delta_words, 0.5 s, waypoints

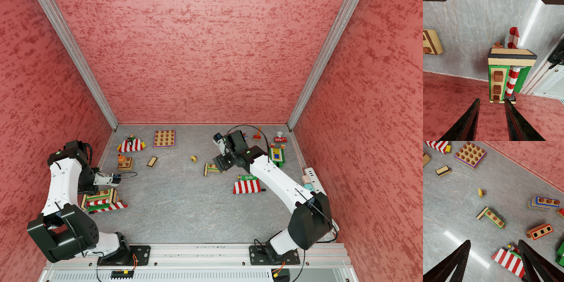R 61 704 475, -31 80 52, 80 -7 60, 78. L -477 732 337, -17 98 1, 19 5 -98, 41. Camera 893, 1 77 63, 100 -1 0

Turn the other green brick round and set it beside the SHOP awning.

R left 17 down 30 away 31 tipnear 8 ccw 19 tipright 13 close 9 L right 6 up 17 near 2 tipaway 6 ccw 20 tipright 2 close 1
